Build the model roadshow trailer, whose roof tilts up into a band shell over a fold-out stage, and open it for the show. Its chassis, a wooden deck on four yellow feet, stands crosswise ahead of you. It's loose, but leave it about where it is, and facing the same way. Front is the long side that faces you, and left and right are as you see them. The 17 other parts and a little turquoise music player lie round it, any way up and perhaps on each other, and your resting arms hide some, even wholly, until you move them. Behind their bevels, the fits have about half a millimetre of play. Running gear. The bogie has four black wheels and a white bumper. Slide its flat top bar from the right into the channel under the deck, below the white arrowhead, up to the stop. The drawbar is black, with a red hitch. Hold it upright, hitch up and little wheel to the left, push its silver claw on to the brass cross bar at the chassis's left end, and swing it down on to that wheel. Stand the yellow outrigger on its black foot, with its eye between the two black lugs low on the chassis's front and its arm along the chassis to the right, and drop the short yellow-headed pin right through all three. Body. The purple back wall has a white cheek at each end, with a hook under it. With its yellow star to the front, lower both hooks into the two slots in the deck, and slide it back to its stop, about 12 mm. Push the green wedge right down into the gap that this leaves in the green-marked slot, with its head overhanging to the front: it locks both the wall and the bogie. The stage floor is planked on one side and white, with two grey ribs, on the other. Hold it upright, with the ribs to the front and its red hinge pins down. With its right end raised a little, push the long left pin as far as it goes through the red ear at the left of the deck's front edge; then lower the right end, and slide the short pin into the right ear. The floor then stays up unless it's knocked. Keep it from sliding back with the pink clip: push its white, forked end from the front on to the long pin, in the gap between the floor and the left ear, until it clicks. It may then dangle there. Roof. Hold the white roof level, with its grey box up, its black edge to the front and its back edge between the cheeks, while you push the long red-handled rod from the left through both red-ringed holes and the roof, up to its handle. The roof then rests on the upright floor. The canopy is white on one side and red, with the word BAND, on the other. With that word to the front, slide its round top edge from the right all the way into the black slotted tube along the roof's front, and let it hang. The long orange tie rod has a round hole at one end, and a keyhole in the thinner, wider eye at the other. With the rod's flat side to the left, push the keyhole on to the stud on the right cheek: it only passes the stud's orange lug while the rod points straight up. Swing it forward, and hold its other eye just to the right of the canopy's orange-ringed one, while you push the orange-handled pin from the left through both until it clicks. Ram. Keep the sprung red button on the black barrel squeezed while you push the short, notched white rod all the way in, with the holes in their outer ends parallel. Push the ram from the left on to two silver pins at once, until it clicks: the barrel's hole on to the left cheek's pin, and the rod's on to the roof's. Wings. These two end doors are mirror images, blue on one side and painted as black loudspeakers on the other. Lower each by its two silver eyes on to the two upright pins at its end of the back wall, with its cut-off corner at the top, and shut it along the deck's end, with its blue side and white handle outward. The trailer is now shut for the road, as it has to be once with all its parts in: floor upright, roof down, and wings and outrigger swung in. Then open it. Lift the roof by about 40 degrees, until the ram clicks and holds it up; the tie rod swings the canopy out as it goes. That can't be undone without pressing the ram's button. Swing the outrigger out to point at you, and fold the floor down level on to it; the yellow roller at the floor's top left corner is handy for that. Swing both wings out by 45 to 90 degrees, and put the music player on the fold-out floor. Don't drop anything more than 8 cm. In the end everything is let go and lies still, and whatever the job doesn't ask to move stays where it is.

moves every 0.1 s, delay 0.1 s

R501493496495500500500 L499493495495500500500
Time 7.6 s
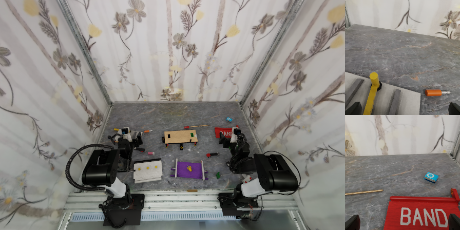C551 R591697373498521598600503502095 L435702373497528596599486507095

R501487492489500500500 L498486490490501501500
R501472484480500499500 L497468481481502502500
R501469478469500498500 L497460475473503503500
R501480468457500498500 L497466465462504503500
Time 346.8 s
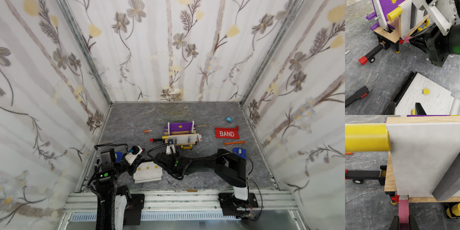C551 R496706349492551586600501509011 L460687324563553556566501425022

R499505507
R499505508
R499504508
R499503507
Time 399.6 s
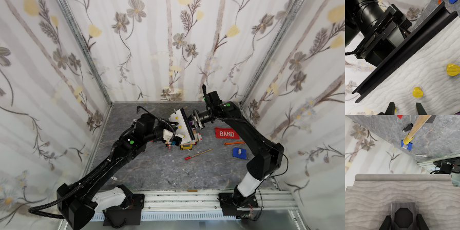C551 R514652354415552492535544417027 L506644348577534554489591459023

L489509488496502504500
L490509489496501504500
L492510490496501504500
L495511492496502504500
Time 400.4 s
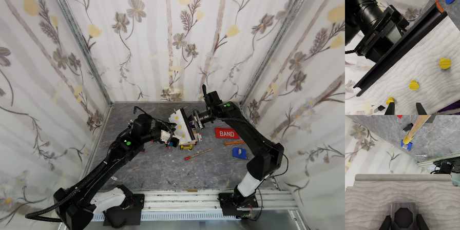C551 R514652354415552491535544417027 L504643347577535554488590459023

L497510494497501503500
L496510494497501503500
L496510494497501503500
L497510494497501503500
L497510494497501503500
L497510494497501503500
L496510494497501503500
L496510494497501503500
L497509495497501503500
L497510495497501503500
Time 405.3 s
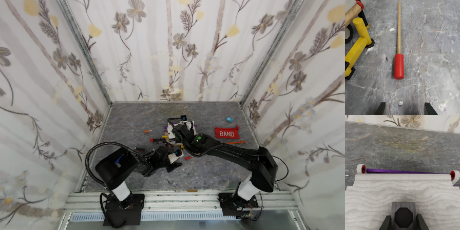C551 R514677364489559580599497516027 L514718333578556528534498406041

R505478510510507503490 L508493508503498497500
R505478510510507503490 L507495507503498498500
R505478510510507503490 L507496506502498498500
R505479510510507503490 L506496506502498499500
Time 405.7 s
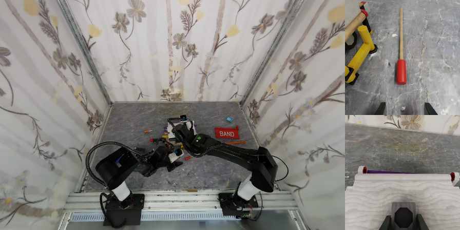C551 R514677364489558580599497516027 L515717333579554529535499406041

R505479510510507503490 L506497506
R505479510510507504490 L506497506
R505479509510507504490 L506497506
R505479510509507504490 L506497506
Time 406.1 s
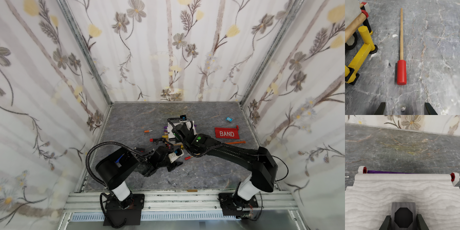C551 R514677364489558581599497516027 L515717333579554529535499406041

R505479510509507504490 L506497506
R505479509509507504490 L506497506
R505479509509507504490 L506497506
R505479510509507504490 L506497506
R505479510509507504490 L505498505
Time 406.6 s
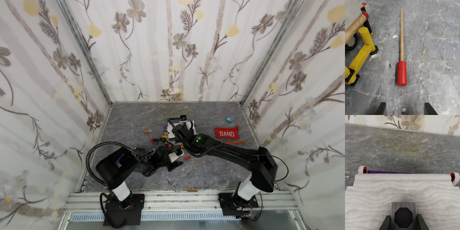C551 R514677364489558581599497516027 L515716334579553530536500407041

R505479509509507504490 L503499503
R505479509509507504490 L501499502
R505479510509507504490 L501499501
R505479510509507504490 L501499501
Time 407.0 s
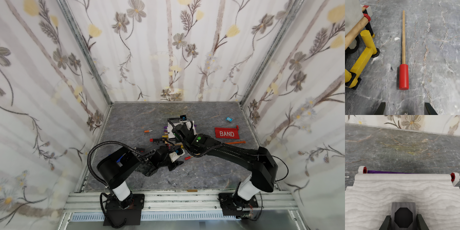C551 R514677364489558581599497516027 L516716335579553531536500407041

R505479509509507504490
R505479509509507504490
R505479510509507504490
R505479510509507504490
R505479509509507504490
R505479509509507504490 L505502502
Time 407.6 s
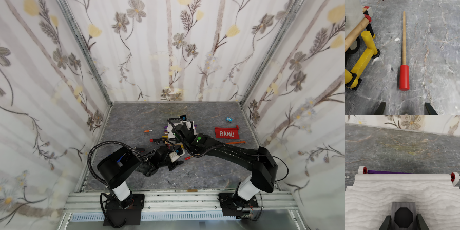C551 R514677364489558581599497516027 L516716335579553531537500407041

R505479509509507504490 L509505504
R505479510509507504490 L513508505
R505479510509507504490 L513507506
R505479509509507504490 L512505506
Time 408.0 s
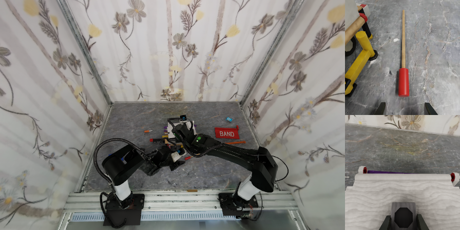C551 R514676364489558581599497516027 L519719336579554530536500407041

R505479509509507504490 L509502505
R505479509509507504490 L507502504
R505480509509507504490 L506503503
R505480509509507503490 L506504504
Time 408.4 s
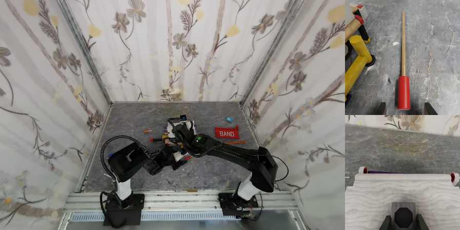C551 R514676364489558581599497516027 L522720337579553531536500407041

R505481509508507503490 L506503503
R506485507506506502490 L505502503
R505488506505505502490 L505502502
R504488505505504502490 L503502502
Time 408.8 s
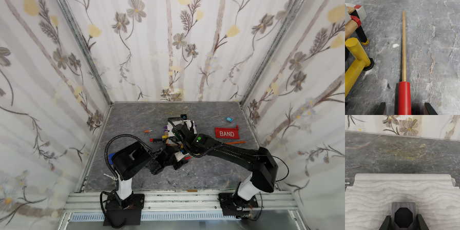C551 R514674365490554583599497513027 L524721338579553531536500407041

R504489505504504502490 L501502501
R505490505504504501490
R505491504504504501490
R505491504504504501490
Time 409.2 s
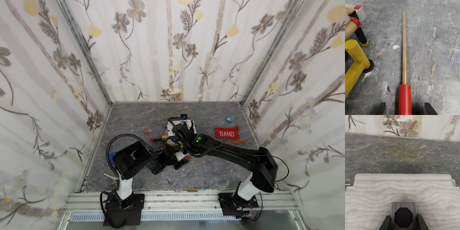C551 R514674366490554584599498513027 L525721338579552531537500407041

R505491504504504501490
R505491504504504501490
R505491504503504501490
R506492504503504501490
R506492504503504501490
R505492504503504500490
R505492503503504500490
R505492503503504500490
R506492504503504500490
R506492504503504500490
R506492504503504500490
R505492503503504501490
R505492503503504501490
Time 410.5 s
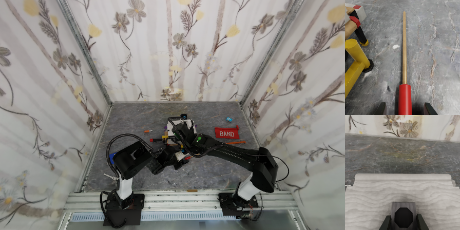C551 R514673366490553584599498513027 L525721338579553531537500407041

R504492503503503501490
R504493503503503501490
R504493503503503501490
R503494503502503501490
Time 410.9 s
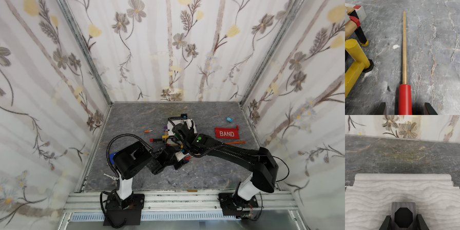C551 R514673366490553584599498512027 L525721338579553531537500407041

R503494503502503500490
R503494503502503500490
R503494503502503500490
R503494503502503500490 L500500500500500500477
R503494503502503501490 L499500500500500500477
R502495502 L499500500500500500487
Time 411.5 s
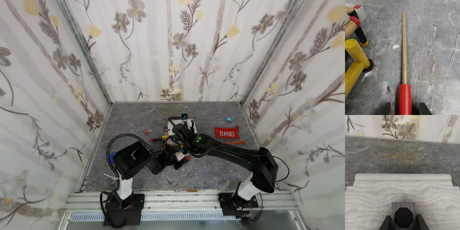C551 R514673366491552585599498512027 L525721338579553531537500407025

R502495502
R501495502
R502495502
R501495502
R501495502
R501495502
R502495502
R501495502
R501495502 L500500499500500500487
R501495502 L501500500500500499487
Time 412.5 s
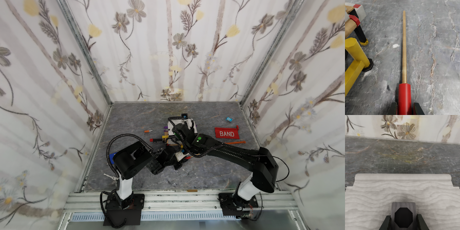C551 R515672366491552585599498511027 L524721338579553531537500407014

R501495502 L501500500500500499493
R501495502 L500499500500500499493
R501495502 L501499500500500500493
R501497501 L501497500
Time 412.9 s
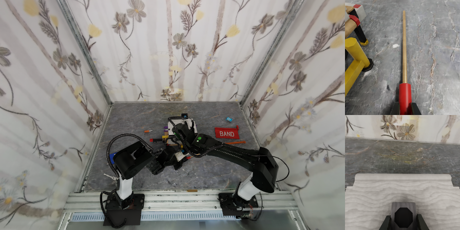C551 R515672366492551585599498511027 L524721338579553531537500407014

L501494500
L500485500
L500474500
L501469501
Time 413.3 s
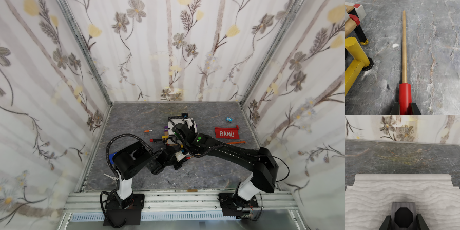C551 R515671367492551586600499510027 L524721338579553531537500407014

L502469502
L503480502
L502488501
L502492501
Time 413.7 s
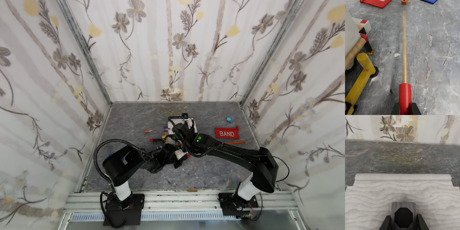C551 R515671367492551586600499510027 L524714338579553531537500407014

L503490502
L504488503
L505487503
L505486503502500497490
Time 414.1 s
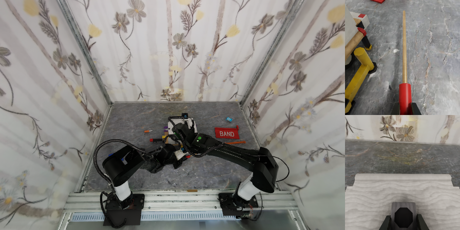C551 R515671367492551586600499510027 L523715337578555531537500407014

L505486503502500497490
L505486503502500497490
L505486503502500497490
L505486503502500497490
L505487503502501497490
